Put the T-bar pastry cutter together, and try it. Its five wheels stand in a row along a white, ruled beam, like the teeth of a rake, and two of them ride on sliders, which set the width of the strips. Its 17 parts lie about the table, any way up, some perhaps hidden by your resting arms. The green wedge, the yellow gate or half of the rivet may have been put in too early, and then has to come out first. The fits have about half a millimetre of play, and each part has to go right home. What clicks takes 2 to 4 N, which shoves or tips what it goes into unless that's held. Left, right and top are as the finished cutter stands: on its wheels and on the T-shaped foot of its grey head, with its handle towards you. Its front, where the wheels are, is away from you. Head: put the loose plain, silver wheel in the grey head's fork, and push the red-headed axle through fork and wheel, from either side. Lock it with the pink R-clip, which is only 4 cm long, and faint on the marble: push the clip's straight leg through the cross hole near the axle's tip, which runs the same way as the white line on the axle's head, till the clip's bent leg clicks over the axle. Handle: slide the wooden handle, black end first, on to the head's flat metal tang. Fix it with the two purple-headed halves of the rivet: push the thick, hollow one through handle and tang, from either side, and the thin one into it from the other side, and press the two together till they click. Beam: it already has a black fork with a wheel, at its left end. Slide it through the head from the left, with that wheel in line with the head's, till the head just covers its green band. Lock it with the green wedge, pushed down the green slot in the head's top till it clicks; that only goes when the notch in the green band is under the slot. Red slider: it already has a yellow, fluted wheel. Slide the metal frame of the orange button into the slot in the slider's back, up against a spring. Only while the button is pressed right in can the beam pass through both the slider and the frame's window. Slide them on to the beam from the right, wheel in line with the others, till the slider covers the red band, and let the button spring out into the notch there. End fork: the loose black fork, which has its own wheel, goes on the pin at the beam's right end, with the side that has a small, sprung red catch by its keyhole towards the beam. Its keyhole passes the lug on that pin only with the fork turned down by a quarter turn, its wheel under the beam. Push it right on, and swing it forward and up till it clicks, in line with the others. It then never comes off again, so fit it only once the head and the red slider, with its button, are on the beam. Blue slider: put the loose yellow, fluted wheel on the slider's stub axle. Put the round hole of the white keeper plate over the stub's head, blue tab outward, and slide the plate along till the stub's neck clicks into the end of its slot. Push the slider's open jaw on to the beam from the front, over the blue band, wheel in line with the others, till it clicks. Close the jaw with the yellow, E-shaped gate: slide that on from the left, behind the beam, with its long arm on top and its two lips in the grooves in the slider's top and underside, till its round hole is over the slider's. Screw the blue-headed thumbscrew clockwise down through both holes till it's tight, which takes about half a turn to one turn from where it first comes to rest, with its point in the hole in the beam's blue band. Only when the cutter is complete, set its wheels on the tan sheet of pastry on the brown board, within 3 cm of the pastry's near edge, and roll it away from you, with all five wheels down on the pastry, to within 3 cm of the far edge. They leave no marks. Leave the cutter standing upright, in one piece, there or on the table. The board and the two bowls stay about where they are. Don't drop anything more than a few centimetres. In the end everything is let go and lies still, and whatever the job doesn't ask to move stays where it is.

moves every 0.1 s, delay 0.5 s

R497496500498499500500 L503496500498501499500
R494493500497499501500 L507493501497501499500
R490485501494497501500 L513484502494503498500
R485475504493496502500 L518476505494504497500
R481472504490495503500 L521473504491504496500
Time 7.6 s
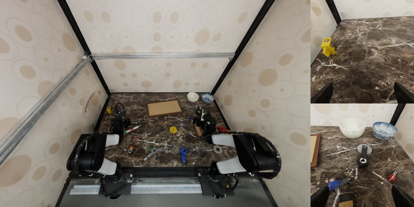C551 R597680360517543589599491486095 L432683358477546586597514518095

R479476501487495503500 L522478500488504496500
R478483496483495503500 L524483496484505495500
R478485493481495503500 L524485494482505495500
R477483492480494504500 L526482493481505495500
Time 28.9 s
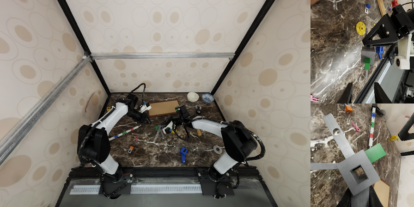C551 R514674337418557505457432559021 L493659333569571489561434456034

R500507499497498502490 L513506494496501497500
R500507499497498502490 L510504495496501497500
R500507499497498502490 L509502496496501497500
R500508499497498501490 L508501496496502498500
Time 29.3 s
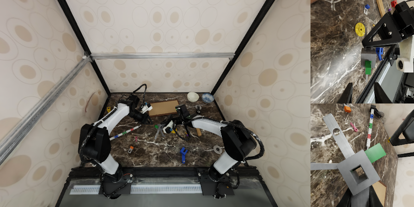C551 R513673338417555505457430556021 L495661333570570490560433456034

R500508499497499501490 L508501495496502498500
R500508499497499501490 L508501495496502498500
R500508499497499501490 L507500495496502498500
R500507499497499501490 L507499495497501498500
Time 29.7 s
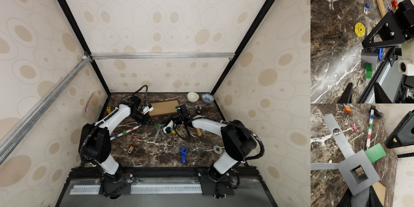C551 R513673338417555505457429556021 L496662332570570490560433456034

R500508499497499501490 L507499495497501497500
R500507499497499501490 L507499495497501497500
R500507499497499501490 L507499494496502498500
R500508499497499501490 L507499494496502498500
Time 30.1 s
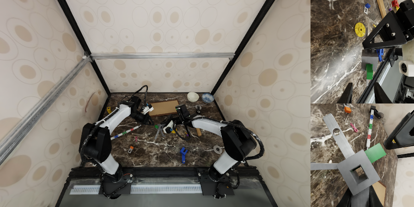C551 R513673338417555505457429556021 L496663332570570489560433457034

R500507499497499501490 L507499494496502498500
R500507499497499501490 L507499494496502498500
R500508499497499501490 L511501493497501495500
R500508499497499501490 L516502492498501492500
R500508499497499501490 L518505492498500493500
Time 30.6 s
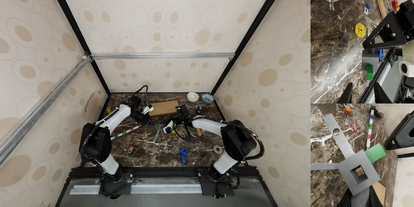C551 R513673338417555505457429556021 L496663333570570489560433457034

R500508499497499501490 L516504495499500494500
R500507499497499501490 L515499498501500495500
R500506499497499501490 L511497499501500496500
R500504499 L510498498501500497500
R500502499 L510499498500500497500
R500502500 L511501497
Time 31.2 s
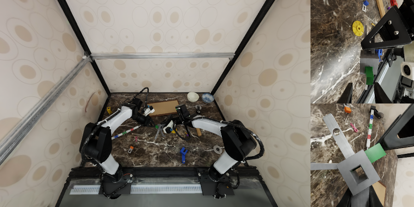C551 R513673338417555505457429556021 L500666330572568487558430458034

R500502500 L510501497
R500502500 L508500497
L506498497
L504498498
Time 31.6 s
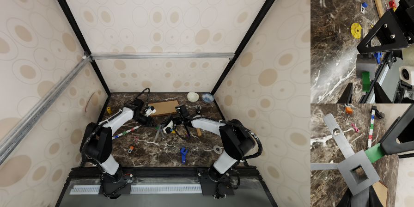C551 R513674337417555503456430557021 L502667331573567488557430458034

L504498497
L504498497
L503498497
L503498496
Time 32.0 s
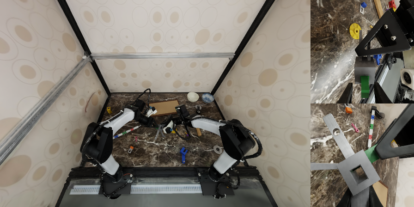C551 R513674337416555503456430557021 L504668331574566489557429458034

L503498496
L503498496
L503498496
L504498496
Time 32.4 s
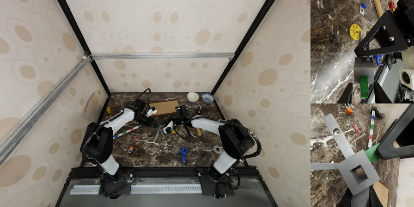C551 R513675337416554502457431557021 L504667331574566489557429458034

L504498497
L503497498
L502497499
L501497499
L502497499
L501497499
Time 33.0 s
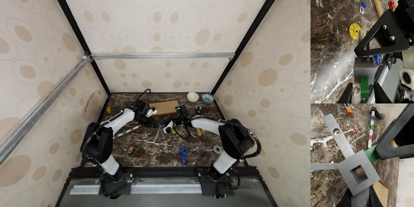C551 R513675337416554502457430557021 L504668330574566488557429458034

L501497499
L501497499
L501497499
L501497499
L501498499
L501498499
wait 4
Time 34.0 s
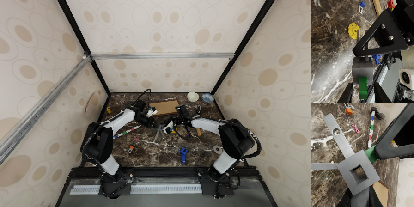C551 R513675337416554502457431557021 L504667330575565488556428458034

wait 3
L500499500501500500467
L500500500501500500467
L500500501500500500488
L501498499500501499491
L501498499500501499491
L501498499500501499491
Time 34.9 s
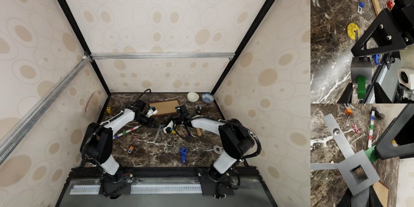C551 R513674337416554502457431557021 L504667330575565488556429458013

L501498499
L502498499
L501498499
L501498499
L501498499
L501498499
L501498499
L501498499
L501498499
L501498500
L501498500
L501498500
L501498500
R502504500500501499490 L501497500
R503507499499501498490 L501496502
R505510498498501496490 L501495503501500498491
R507514497497502495490 L500494504
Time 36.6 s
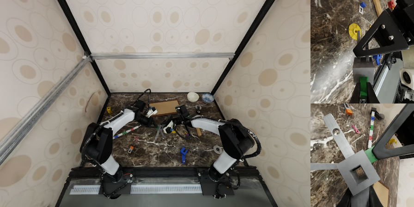C551 R513675337416554502457431558021 L504668330574566489556429457010

R507513497497502495490 L501494503
R507513497497501495490 L501494503
R507513497497501495490 L501494503
R507513497497501496490 L501494503
R507513496497501496490 L501494503
R507513496497501496490 L501494503
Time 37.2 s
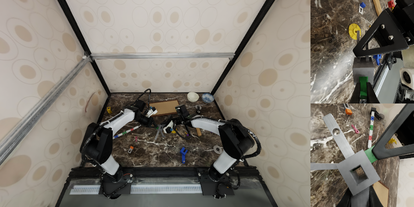C551 R513674337416554502457431558021 L504668330574566489556430457010

R506513496497501496490 L501494503
R507513497497501496490 L501494503
R504509498499501497490 L501496502
R503506499500501498490 L502498500
R502505499 L503499499
R501502499500500499490 L503500499499500499491
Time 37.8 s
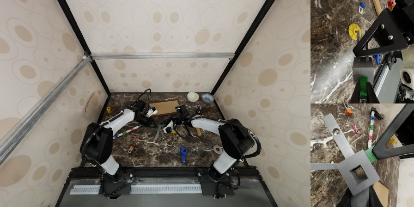C551 R513674337416554502457431558021 L504667330574566489556430457010

R500500500501500500490 L502501499
R498497501502500501490 L502502498
R500500500 L502501499
R501502500501500500490 L502500499
R501502500 L502500499
L502500499
L502500499
L502500499
L502500499
L502500499
L502500499
L502500499
R501502499 L502500499
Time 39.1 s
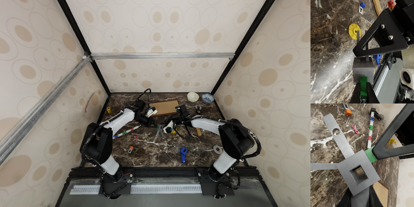C551 R513674337416554502457431558021 L504667330574566489557429457010

R501502499 L502500499
R501502499 L502500498
R501502499 L502500498
R501502499 L502500498
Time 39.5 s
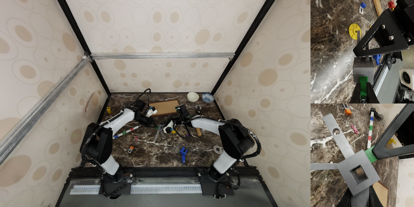C551 R513674338415553502457430557021 L504667330574566489557429458010

R503505498499501498490 L502499499
R505508497498501496490 L501498500
R506512497497501495490 L501497501501501498491
R508514495496502494490 L501496501
R508514495496502494490 L501496501
R508514495496501494490 L501496501
R508514495496501494490 L501496501
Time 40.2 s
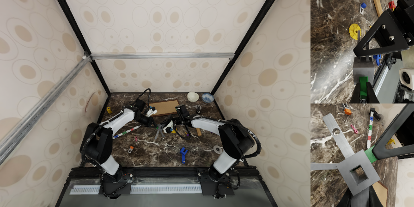C551 R513674338415553503458430557021 L504667330574566489557429458010

R508514495495501494490 L501496501
R508514495495501494490 L501496501
R508514495496501494490 L501496501
R508514495496501494490 L501496501
R508514495495501494490 L501496501
R508514495495501494490 L501496501
R508514495495501494490 L501496501
R508514495496501494490 L501496501
R508514495496501494490 L502496500
R507514495496501495490 L502496500
R507514495496501495490 L502496500
R508514495496501494490 L501496501
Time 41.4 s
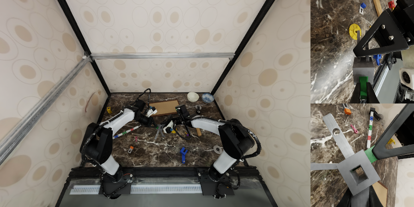C551 R513674338415553503458430557021 L504667330574566489557430457010

R508514495496501494490 L501496501
R505510496497501496490 L502498499
R503506497498500497490 L503499498
R503505497498500498490 L503499498
R501502498 L502500498499500499491
R500499498499500500490 L502501498
R499497499500499501490 L502502497
R500499499499500500490 L502501498
R501501498 L502501498
R501502499 L502501498
R501501498 L502501498
R501501498 L502501498
R501501498 L502501498
R501501498 L502501498
R501501498 L502501498
R501501498 L502501498
R501501498 L502501498
L501500499
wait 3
R502504499498500498490 L501498500
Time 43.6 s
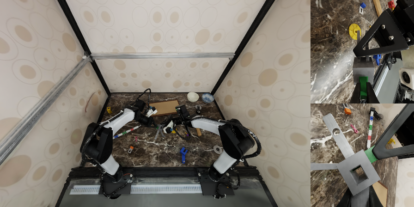C551 R513674338415553503458430557021 L504667330574566489557429458010

R503507498498500497490 L500497501
R505510497497501496490 L500496501501500499491
R507514496496501494490 L500495502
R507513496496501495490 L500495502
R506513496496501495490 L500496502
R506513497496501495490 L500496502
R506512497496501495490 L500496502
R506513497496501495490 L500496502
R506513497496501495490 L500496502
R506513497496501495490 L500496502
R506513497496501495490 L500496502
R506513497496501495490 L499496502
R506512497496501495490 L500496502
R506512497496501495490 L500496502
R506512497497501495490 L500496502
R506512497497501496490 L499496502
R505512498497501496490 L500496502
R505511498497501496490 L499496502
R505511498497501496490 L499496502
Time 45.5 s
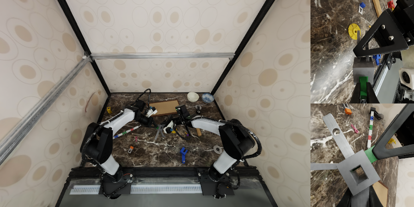C551 R513674337416554503457430557021 L504667330574566488556429458010

R505511498497501496490 L500496502
R505512498497501496490 L499496502
R505512498498501496490 L499496502
R505511498498501496490 L499496502
R505511498498501496490 L499496502
R505511498497501496490 L499496502
R505512498497501496490 L500496502
R505511498498501496490 L500496502
R502507499499501497490 L500498501
R501504500500500498490 L501499501
R500503501500500499490 L501500500
R499500501501500500490 L501501500500500500491
R497498502501499501490 L501502499
R496495502502499502490 L501502499
R497497501501499501490 L501502499
R498500501500500500490 L501501500
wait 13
R500502500 L499499500
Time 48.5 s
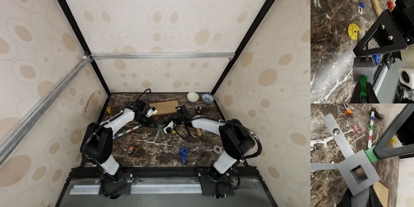C551 R514674337416554502457431558021 L504667330575565488556429458010

R502505499500500498490 L498497502501500500491
R503507499499500498490 L498495503502499499491
R504510499498501497490 L497493505503499499491
R505511498498501496490 L497492506503499499491
R506513497497501496490 L497491506503499499491
R506513497497501496490 L497491506503499499491
R505512497498501496490 L497491506503499499491
R505512497498501496490 L497491506503499499491
R505512497498501496490 L497491506503499499491
R505512497498501496490 L498491505503499499491
R505512497498501496490 L499491504503499499491
R505513496497501496490 L499492503503500499491
R506513496497501496490 L499492503503500499491
R506513496497501496490 L500492503503500499491
R506513496497501496490 L500492503503500499491
R505513496497501496490 L500492503503500499491
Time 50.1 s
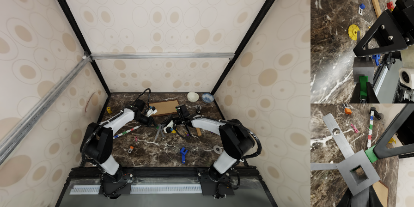C551 R514674338416554503457430558021 L504667331575565489556429458010

R505513495497501496490 L500492503503500499491
R505513496497501496490 L500492503503500499491
R506513496497501496490 L500492503503500499491
R506514495497501496490 L500493502503500499491
R506515495497501495490 L500494502
R506516494496501495490 L500495502
R507516494496501495490 L501495502
R507516495496501495490 L501495501
R507516494496501495490 L501495501
R507516494496501495490 L500495502
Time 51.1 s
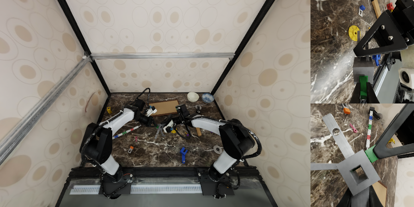C551 R513673338415553503458429557021 L504666331575565490556429457010

R507517494496501495490 L500496502
R507517494496501495490 L501496501
R507517494496501495490 L501496501
R507517493496501495490 L501496501
R507517493496501495490 L500496501
R507517494496501495490 L501496501
R507517494496501495490 L501496501
R506514494497501496490 L501498500
R504511495497500497490 L502500498500501500491
R504510495498500497490 L502501498
R503508496498500498490 L502503497499501500491
R501505496499500499490 L502506495498501501491
R501504497 L502507495
R501505496 L502507495
R501505496 L502507495
R501505496 L502507495
R501505496 L502507495
R501505496 L502507495
R501505496 L502506495
R501504496 L502506495
R501504496 L502506495
R501505496 L502506495
R501505496 L502506495
R501505497 L502506495
R501504497 L502506495
R501504497 L502505496
R500503498 L501504497
R500502499 L500504497
R500502499 L500504497
R500502499 L500504498
L500504497
L500504498
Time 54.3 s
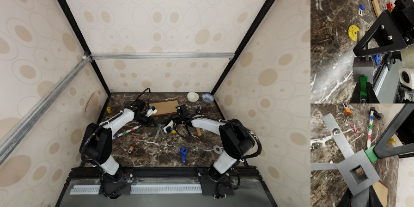C551 R514674338416554503457431558021 L504667331575565490556429458010

L500504498
L500503498
L500503498
L500503498
L500504498
R501504498 L500503498
R503507498499500499490 L500502499
R503507498
R504510497498500497490 L499501500499500500491
R506512497498501496490 L499500500
R506512497498501496490
R505512497498501497490
R505512497498501497490
R505512497498501497490
R506512497498501496490
R506512497498501496490
R506512497498501496490
R505512497498501497490
R505512497498501497490
R505512497498501497490
R506512497498501496490
R506512497498501496490
R506512497498501496490
R505512498498501496490
R505512498498501496490
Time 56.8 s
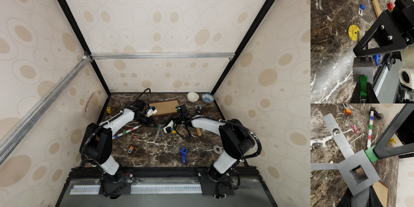C551 R514674338416554503457431558021 L504667331575566490556429457010

R505512498498501496490 L499498501501500500491
R505512498498501496490 L499496502
R506511498498501496490 L498494502502499501491
R506512498498501496490 L498493503
R506512499498502496490 L497492503503499501491
R506512499499502496490 L497490504504498501491
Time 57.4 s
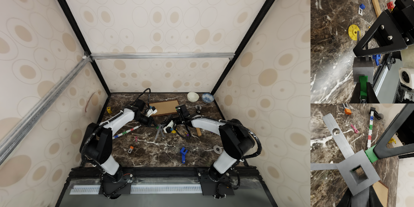C551 R514674338416554502457431558021 L504667331575566489556429457010

R506513500499502496490 L497489505505498502491
R507513500499502495490 L496487505505498502491
R507513499499502495490 L496486505506498502491
R507514499498502495490 L496485505506498502491
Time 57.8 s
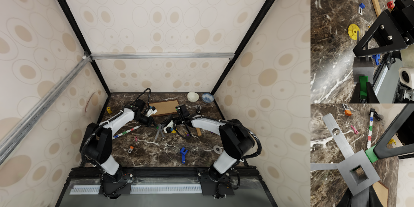C551 R513674337415553502458431558021 L504666330574566488556429458010

R508515499498502495490 L495484505507497502491
R508515499498502494490 L495483506507497502491
R508515499498502494490 L495482506508497502491
R508515499498502494490 L496481506508497502491
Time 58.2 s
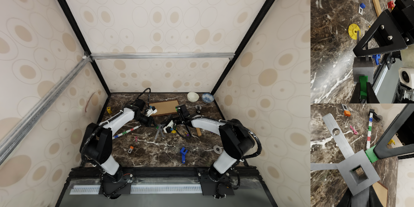C551 R513673337415552502458430558021 L504666330574567489557430458010

R508515499498502494490 L496482506508497501491
R508515499498502494490 L497482507508497501491
R508515499498503494490 L497483507508498501491
R508515500498503494490 L497484507508498501491
